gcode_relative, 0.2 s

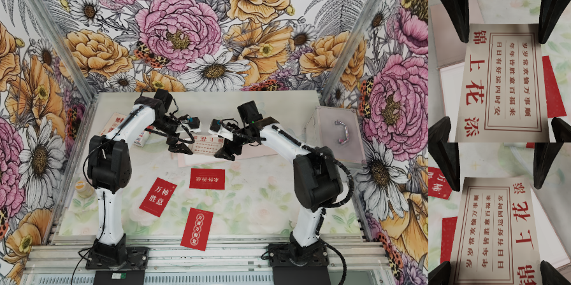R 370 -47 139, 14 69 -71, 98 -22 -2, 89. L 392 57 139, -12 -70 -71, -98 18 -1, 95. Camera -150 -13 966, 54 -1 -84, -2 -100 0

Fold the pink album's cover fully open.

T1 G91 G1 X0.0 Y0.0 Z0.0 A0.0 B0.0 C0.0 S85.5
T2 G91 G1 X0.0 Y0.0 Z0.0 A0.0 B0.0 C0.0 S95.4
